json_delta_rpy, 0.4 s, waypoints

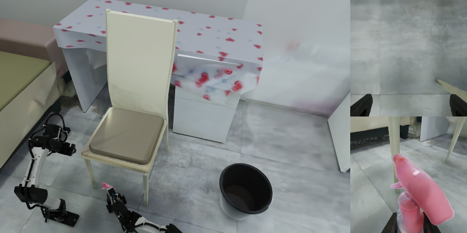R 142 4 192, 61 76 -23, 78 -63 0, 30. L 275 327 304, 46 0 -89, 3 -100 1, 94. Camera -325 -431 1453, 67 15 -73, 27 -96 5

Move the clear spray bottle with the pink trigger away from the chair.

{"right": {"position": {"x": -110.6, "y": -0.2, "z": -1.1}, "rotation": {"roll": 0.6, "pitch": -0.5, "yaw": 24.5}, "grip": 0.27}, "left": {"position": {"x": 0.0, "y": 0.0, "z": 0.1}}}
